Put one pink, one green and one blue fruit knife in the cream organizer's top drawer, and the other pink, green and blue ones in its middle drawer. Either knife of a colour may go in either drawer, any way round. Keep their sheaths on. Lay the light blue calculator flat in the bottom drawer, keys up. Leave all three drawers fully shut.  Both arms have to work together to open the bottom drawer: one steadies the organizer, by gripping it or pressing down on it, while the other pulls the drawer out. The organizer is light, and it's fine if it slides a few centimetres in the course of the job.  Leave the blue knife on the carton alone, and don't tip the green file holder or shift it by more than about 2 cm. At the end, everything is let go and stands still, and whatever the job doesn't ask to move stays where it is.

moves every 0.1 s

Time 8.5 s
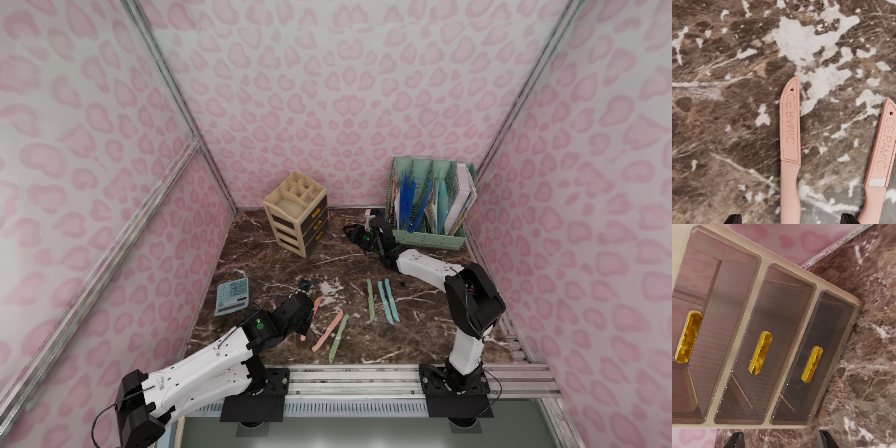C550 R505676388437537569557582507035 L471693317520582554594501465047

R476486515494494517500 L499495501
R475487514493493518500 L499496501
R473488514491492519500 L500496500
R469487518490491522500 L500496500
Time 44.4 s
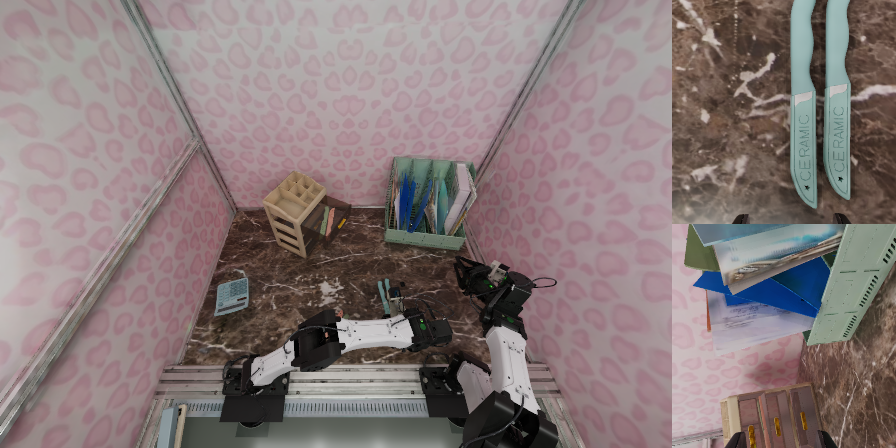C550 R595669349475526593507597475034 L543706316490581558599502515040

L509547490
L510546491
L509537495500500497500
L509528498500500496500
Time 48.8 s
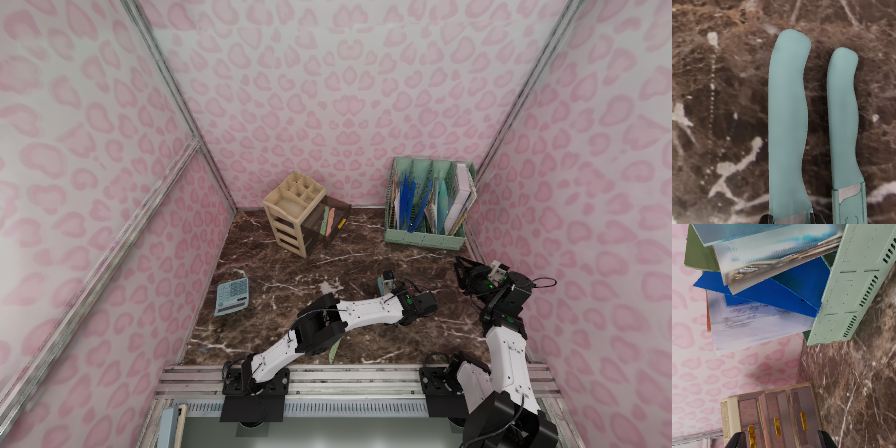C550 R595669349475526593507597475034 L542711334491581557599501514018

L502493502
L502493502
L502493502
L502493502
L502493502
L502493502
L502493502
L501494502
L501495502
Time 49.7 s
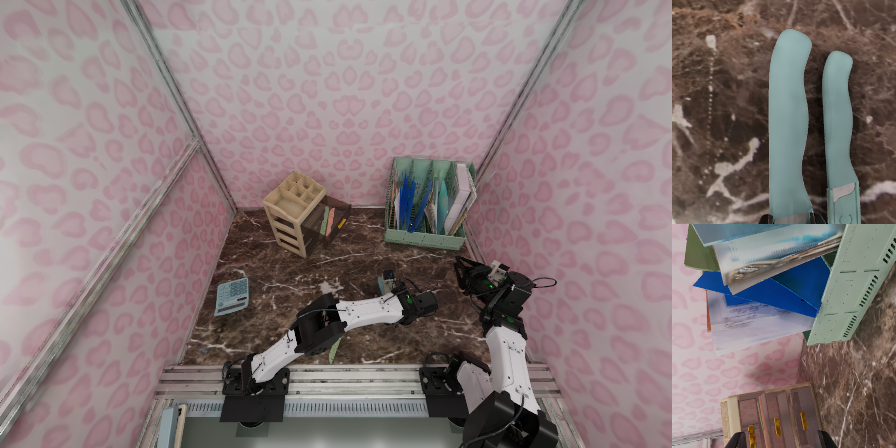C550 R595669349475526593507597475034 L542710334492581558599500514018

L500497502
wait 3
L497493506500501499490
L494487510499501498490
L485472519500503497490
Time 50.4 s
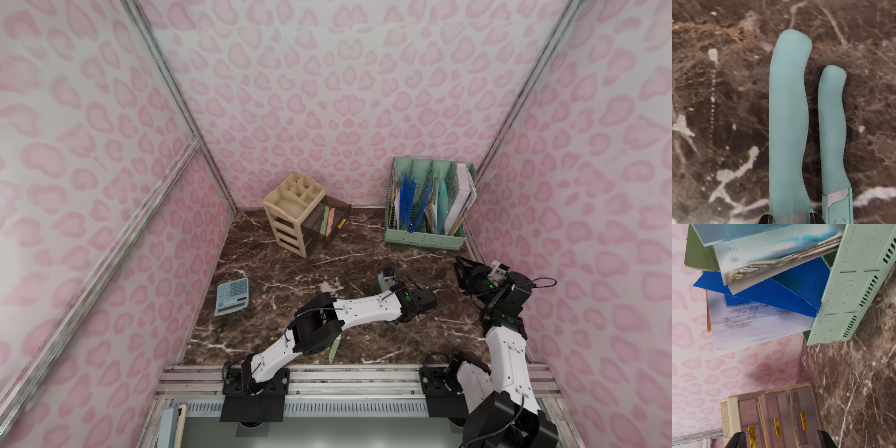C550 R595669349475526593507597475034 L542708335493581558599499514018

L476462524500504497490
L465458525498505501490
L461458524497507503490
L463460523496508504490
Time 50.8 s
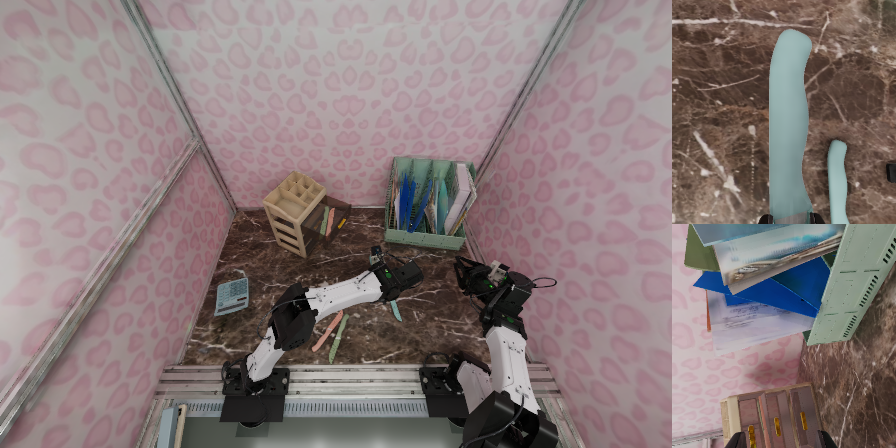C550 R595669349475526593507597475034 L533690346497579561599493514018

L465461522496509503490
L470459524497509502490
L474454526498510500490
L476449527499510498490
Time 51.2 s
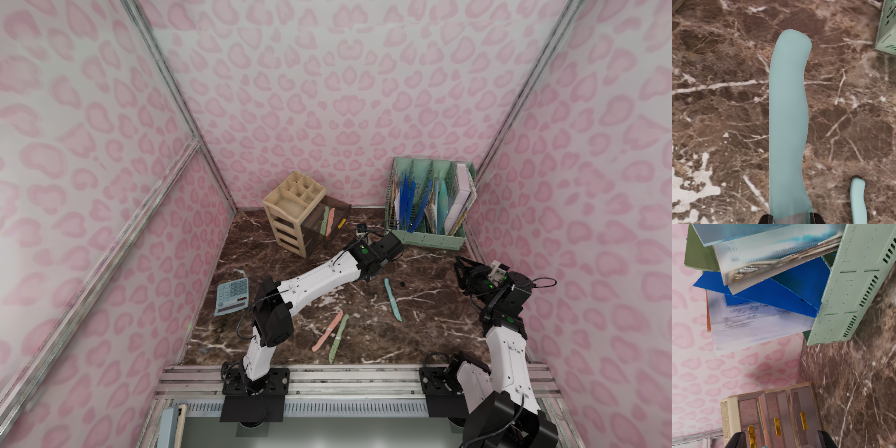C550 R595669349475526593507597475034 L520672358499578562599493510018

L475448526499510498490
L477461524497510500490
L480475523495510502490
L488493516494510504490
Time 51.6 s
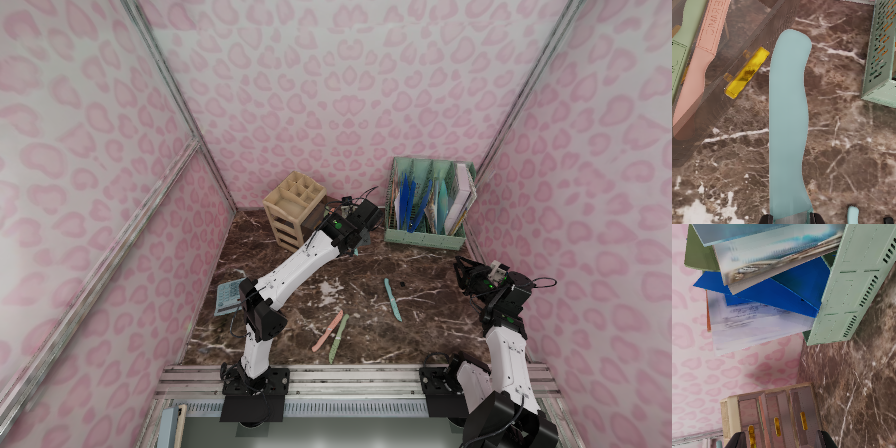C550 R595669349475526593507597475034 L511654367504576565599488507018

L490503518493510503490
L490511522493510503490
L491513525493509502490
L490517531495509501490
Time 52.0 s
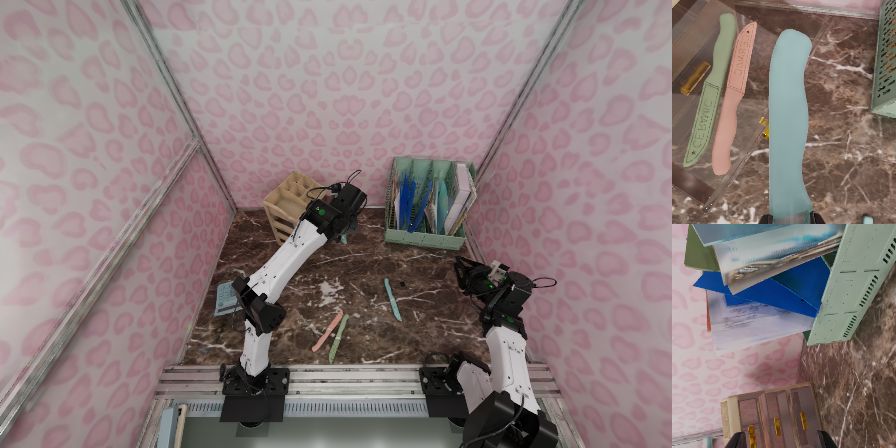C550 R595669349475526593507597475034 L501648375506576564599489503018

L493522534497510499490
L495527539497511498490
L503527531498509498490
L503525532499510497490
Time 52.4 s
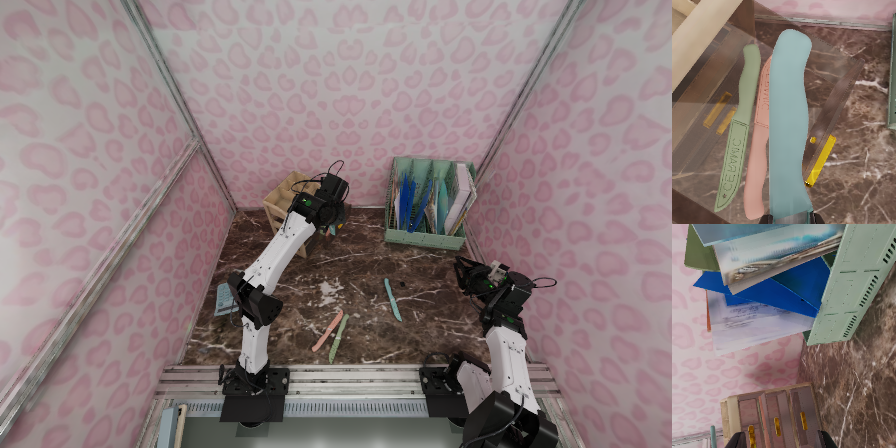C550 R595669349475526593507597475034 L493649384508576564599489500018

L502527532499510497490
L499529534498510497490
L498528534498508497490
L502524531499508497490
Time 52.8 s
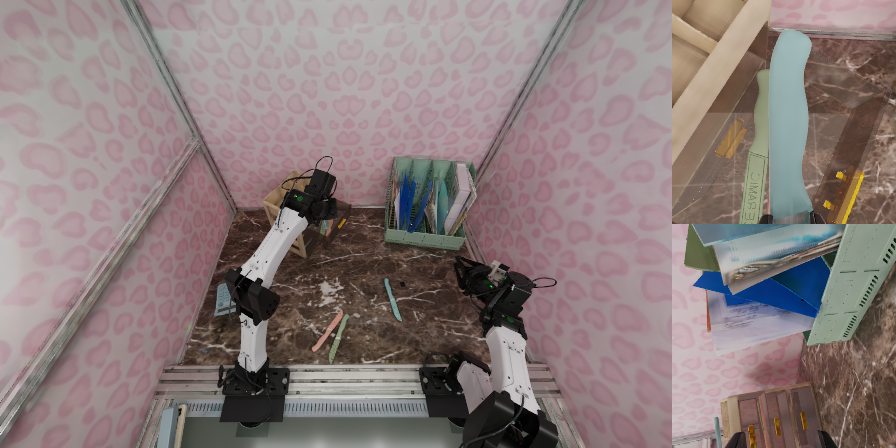C550 R595669349475526593507597475034 L488651390511576564599488497018

L508518526501509496490
L511511523502508495490
L510507521503507495490
L510508520502506495490
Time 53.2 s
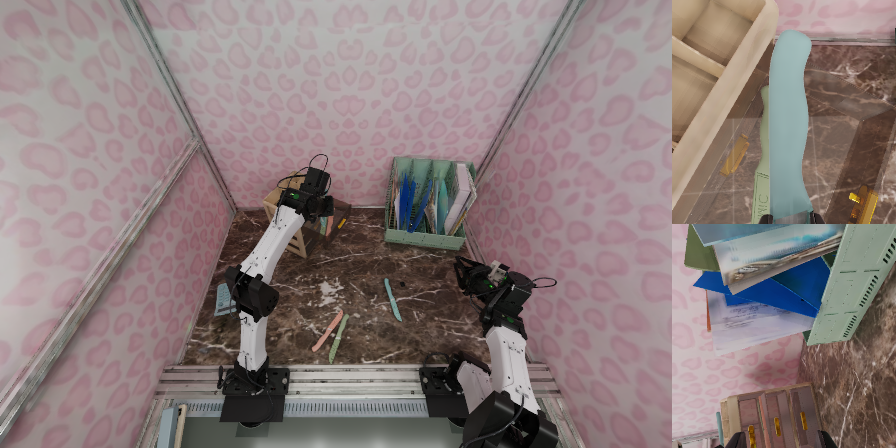C550 R595669349475526593507597475034 L486652395515575565599486493018

L511510519502506496490
L512511517501506496490
L513513515500505497490
L512515511499504498490
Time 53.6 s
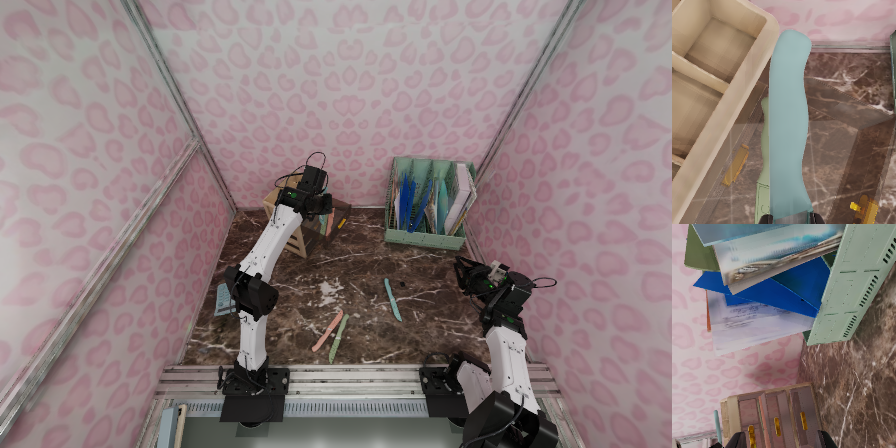C550 R595669349475526593507597475034 L485651397516574566599485492018

L510516507498503499490
L509517504497502500490
L509518504497502500490
L509517504497502500490
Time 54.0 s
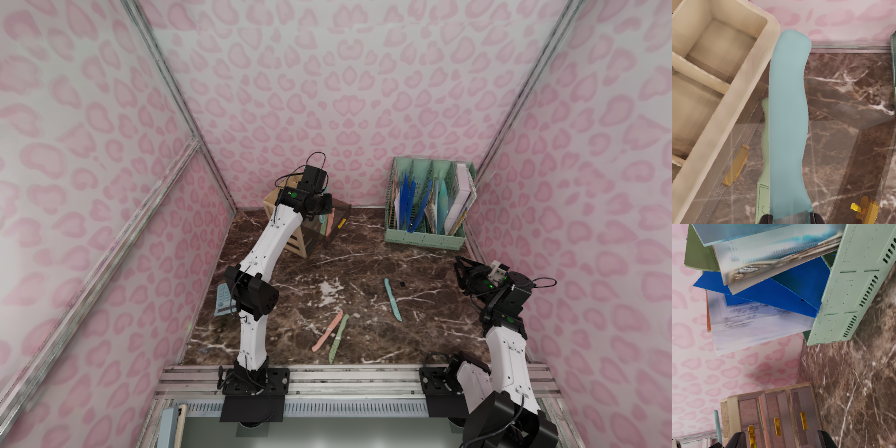C550 R595669349475526593507597475034 L485651397516574566599486492018

L510517504497503499490
L510517505497503499490
L510516505498503499490
L510516505498503499490
L510516505498503499490
L510516505498503499490
L510516505498503499490
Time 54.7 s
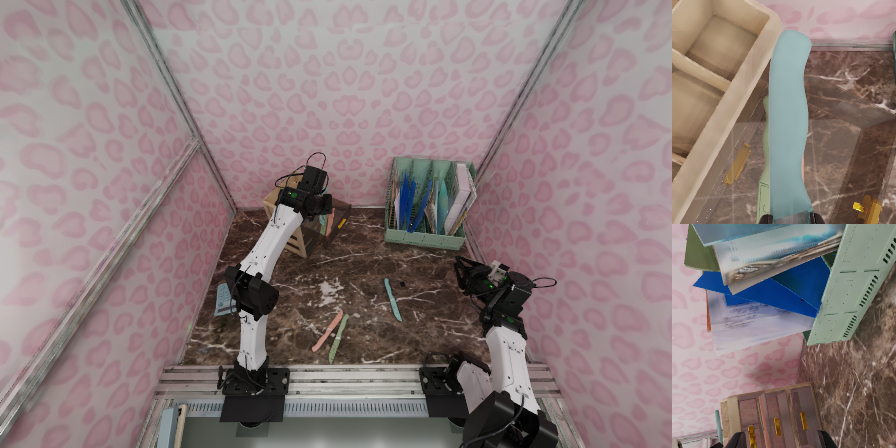C550 R595669349475526593507597475034 L485652397516574565599486492018

L510515505498503499490
L509511505
L507509504
L505507503
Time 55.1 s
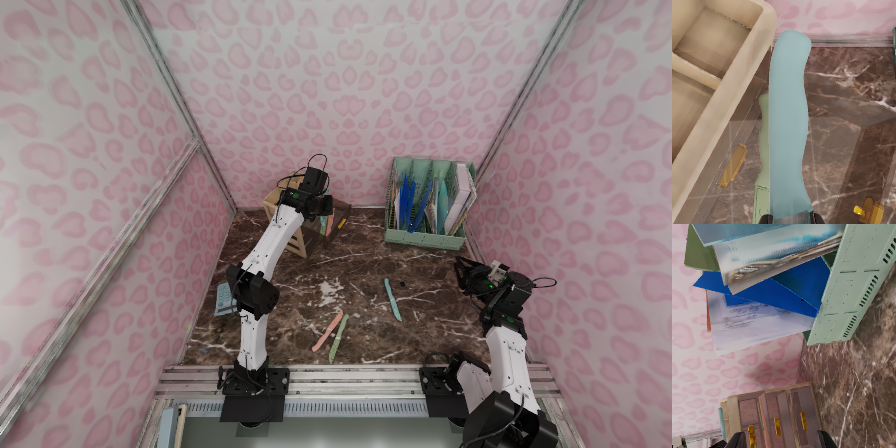C550 R595669349475526593507597475034 L486654397517575564599486491018

L505506503
L504506503
L505506503
L504506503
L505506503
L504506503
L505506503
L504506503
L505506503
L504506503
R494504503499500501467 L505518499497501506490
R488509507498499502467 L506529496496501513490
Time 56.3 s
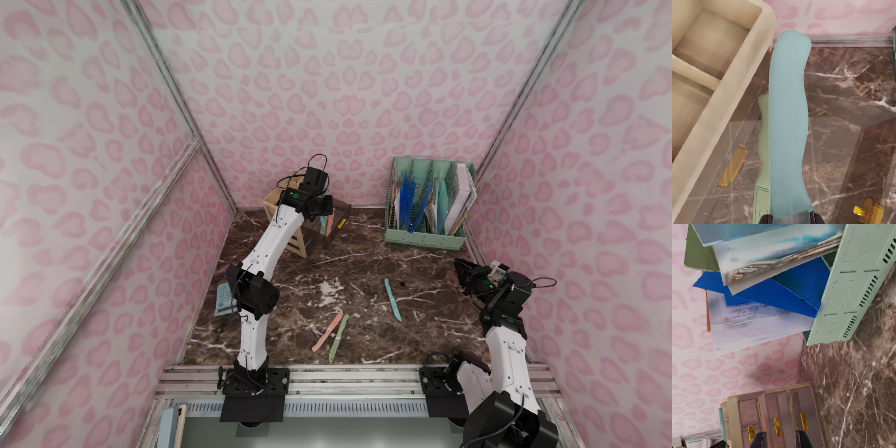C550 R594669349474526593507597475007 L486654397516575564599487491018

R475509512499496502486 L505527497499501513490
R466508514500494502500 L506521498502501511490
R464505515501493502500 L504508502506500507490
R466498517503494501500 L501499505507500502490
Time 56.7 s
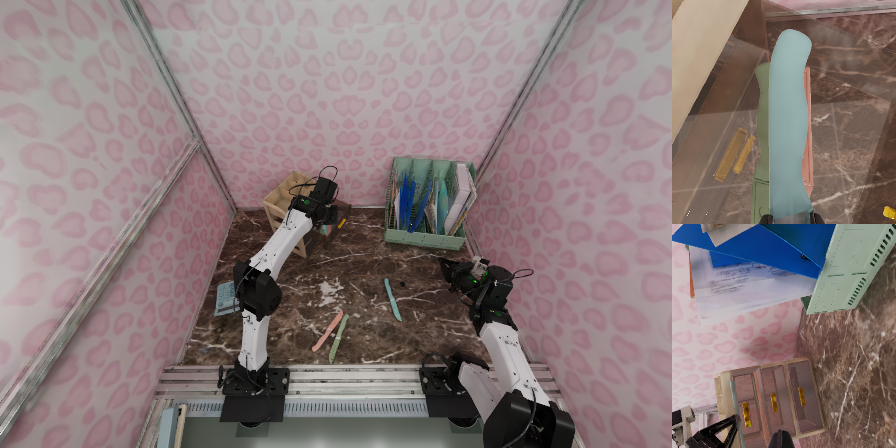C550 R581671353463527589508596474000 L488665396508579561599498490018

R467493519504495501500 L501495505506500498490
R466489520505494500500 L501496503505501496490
R476486517506497500500 L501493502504501496490
R476483519507497501500 L501497501501502497490
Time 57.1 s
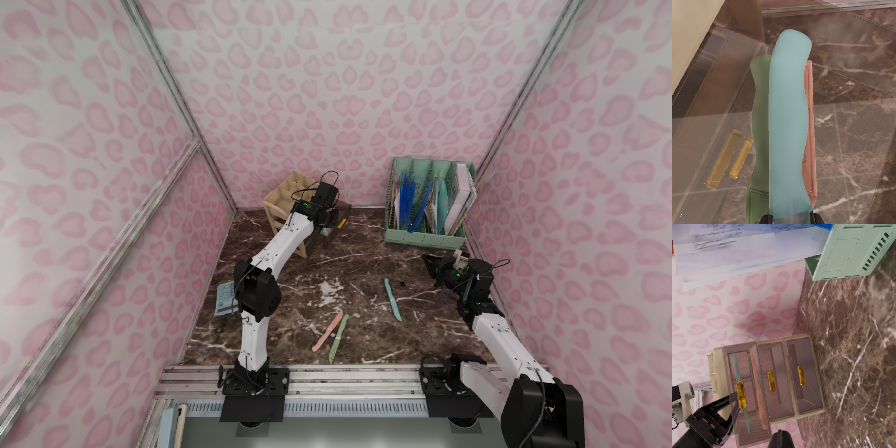C550 R570672357455527585510596475000 L489669396509578562599498489018

R472482520507496501500 L499500502498502498490
R464483522507493501500 L496507502495502499490
R473484518506495501500 L496508502494501500490
R473485517506495502500 L496510502494501500490
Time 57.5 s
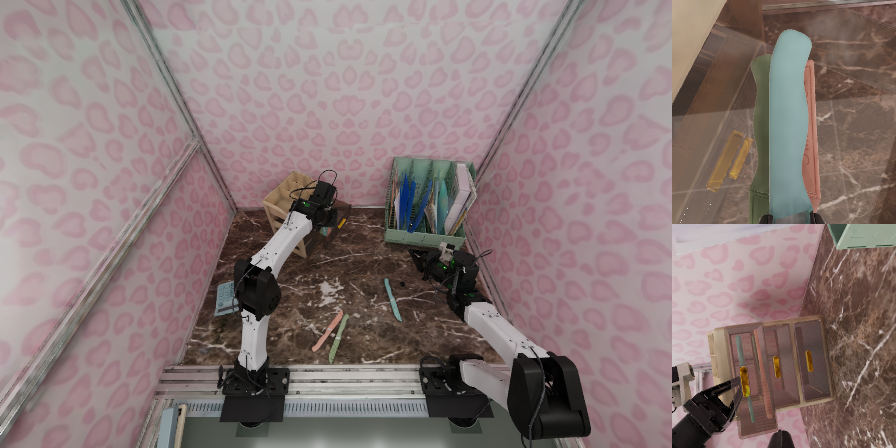C550 R559671362448525582511597478000 L488670397510580560599497488018

R469487517506495502500 L497513501493501500490
R460489519506492502500 L497513500493501500490
R470490516505495502500 L497509501495501500490
R472489516505495502500 L498506501496501500514
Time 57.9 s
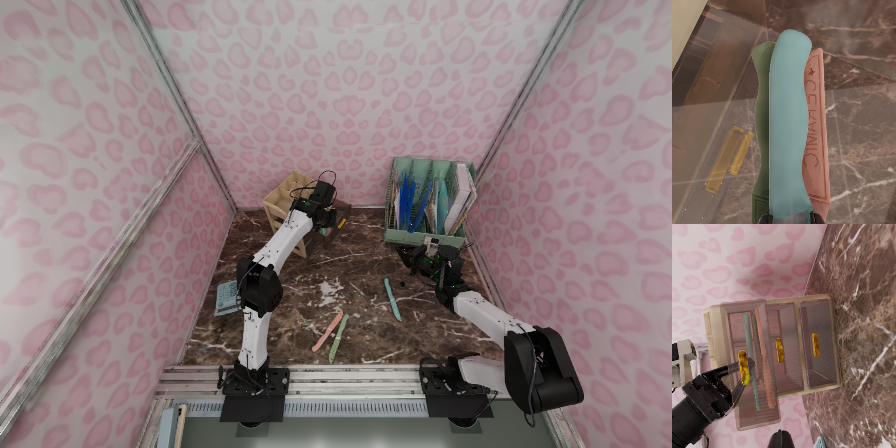C550 R548672366440524577512597480000 L487673397510582556599496487019

R469488517506494502500 L499504500497501500512
R460489519505492502500 L499503501498501500511
R469491515504494502500 L499504501
R469491513504493502500 L499504500
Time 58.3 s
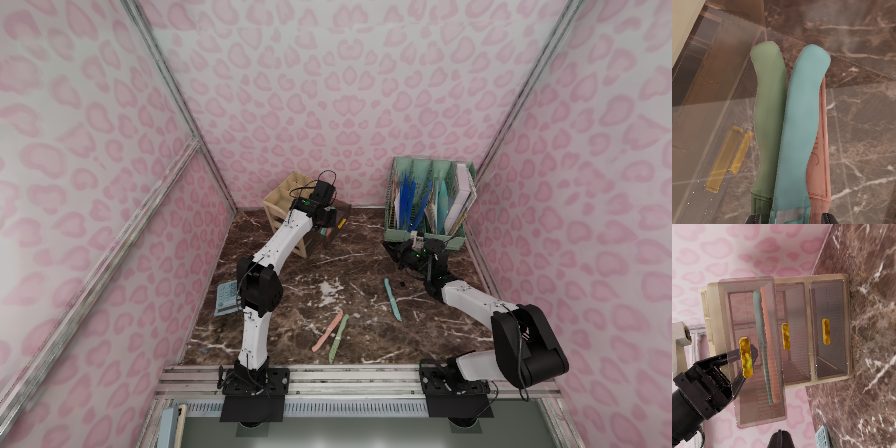C550 R538672370434522572513598482000 L487673397510582556599496487030

R466491513505491503500 L499504500
R457492513504488503500 L499503500498499500500
R463494509503490503500 L499503500
R463493508504489502500 L499498500500498500500
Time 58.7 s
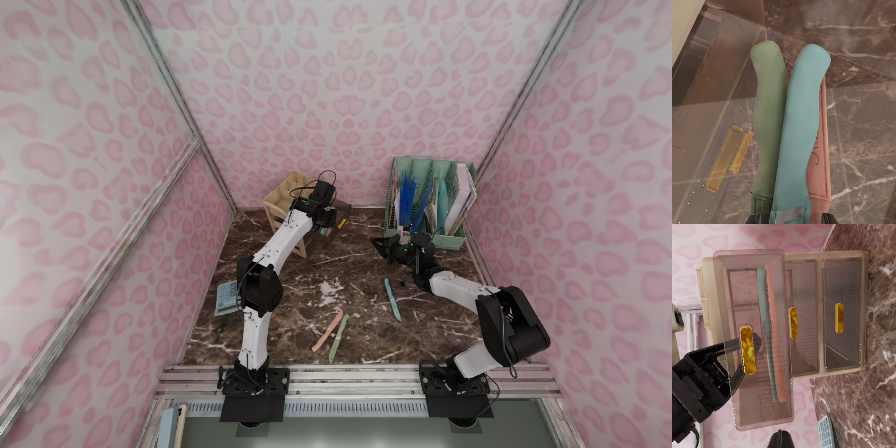C550 R527672374427520565514598485000 L487673397510582556599496487030

R461493510505488502500 L498492501501497500500
R455494513505487501500 L497487501503497501500
R464496508505489501500 L497486501503497500500
R472501515504488501500 L499478498505496500500
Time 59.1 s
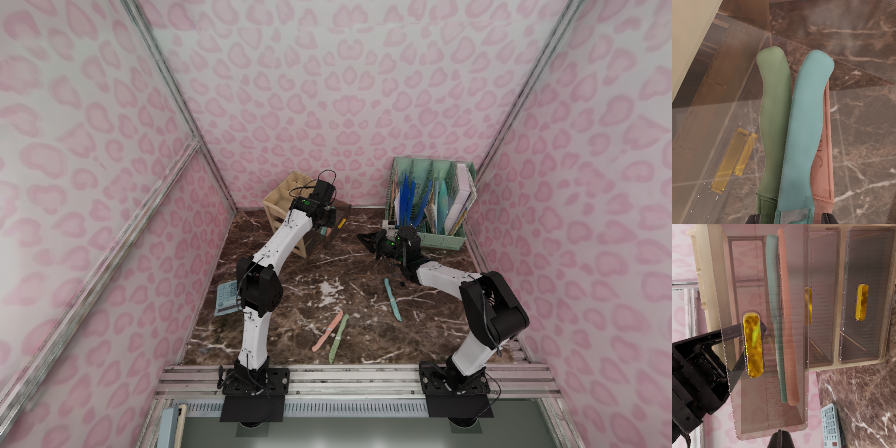C550 R516671377420518557514598489000 L487672397509582557599498488030

R479506525504487501500 L501467495506496499500
R484505523504489501500 L501467495506496499500
R493506514503492501500 L502462486506499500508
R501502506503494501500 L501462476506502502508
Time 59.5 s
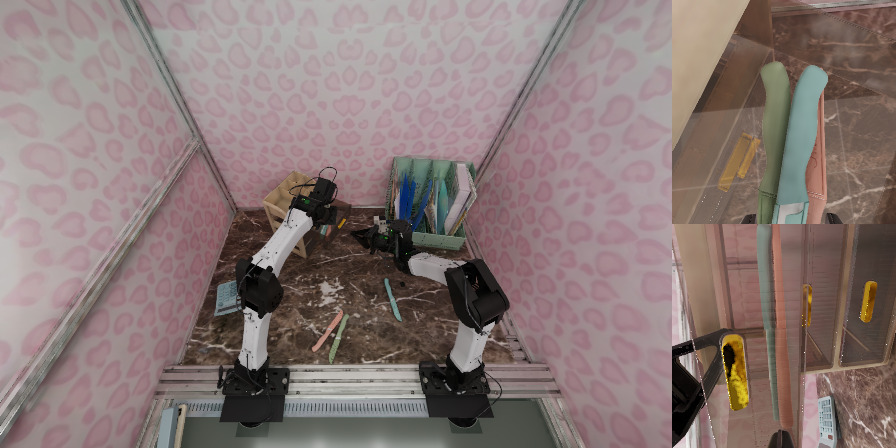C550 R511674383415517549515598490000 L487667397508580560599499489035

R502498505504496501500 L501463463503506501505
R501498505504497500500 L502467454501509500500
R500499503503498500500 L503473451498512499500
R499501501501499500500 L504481450498513499500
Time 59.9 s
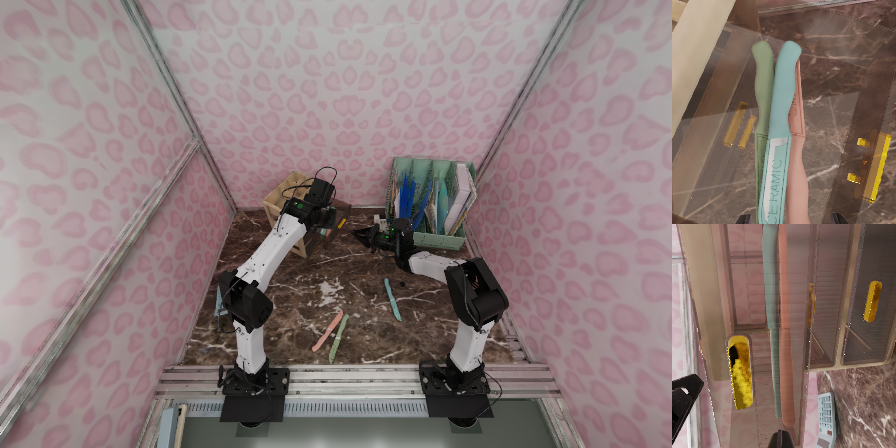C550 R511674383413516547514599492000 L487657385513578561598499481038

R500504501499501499500 L505487449499515499500
R501504500 L505491456499513499500
R501504500 L506496460500511498500
R501504501 L506502462501510498500
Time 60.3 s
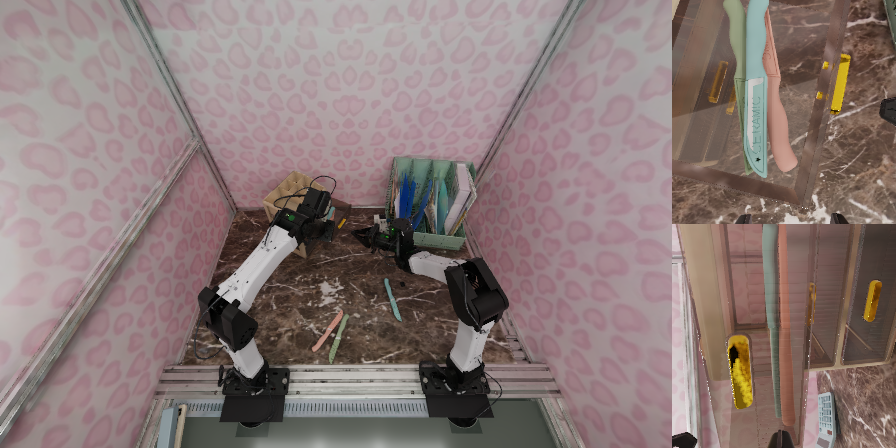C550 R511674383413516547515599492000 L487656371519579558596499471038

R501504500 L504511460500510499500
R501504500 L505513461500509499500
R502504501 L506512465501508498500
R502504501 L506515465502508498500
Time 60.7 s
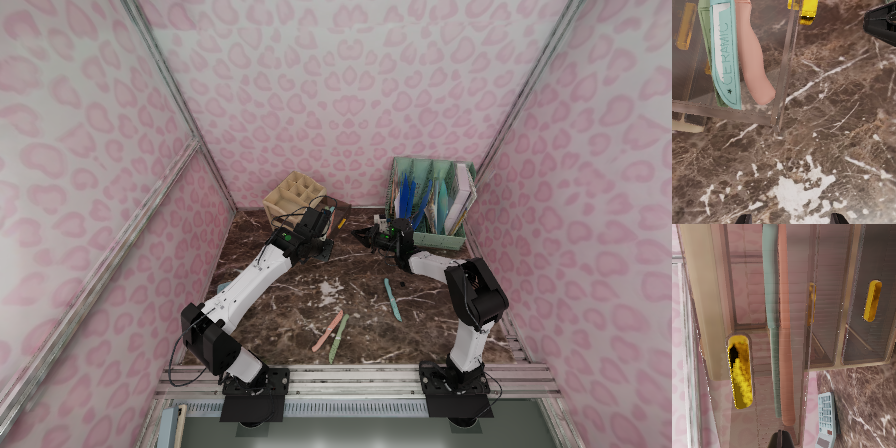C550 R511674383413516547515599492000 L487664358522581554593500463038

R502504501 L505510475502506498500
R501504500 L502511476502504498500
R501504500 L500512475503503499500
R501504500 L498518469502502500500
